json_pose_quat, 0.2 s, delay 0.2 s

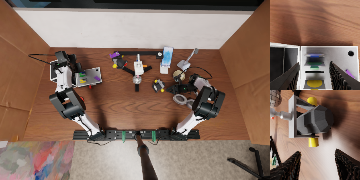R 331 -244 62, 13 77 -63, 36 -63 -69, 53. L 467 449 127, 49 11 -87, 22 -98 0, 48. Camera 26 39 902, 33 -2 -94, 0 -100 2
{"right": {"position": [0.331, -0.244, 0.062], "rotation": [0.408, -0.892, -0.139, -0.138], "gripper": 0.053}, "left": {"position": [0.467, 0.449, 0.127], "rotation": [0.031, -0.960, -0.107, -0.256], "gripper": 0.048}}

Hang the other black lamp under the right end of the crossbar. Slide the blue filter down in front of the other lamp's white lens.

{"right": {"position": [0.333, -0.241, 0.065], "rotation": [0.417, -0.889, -0.134, -0.137], "gripper": 0.054}}
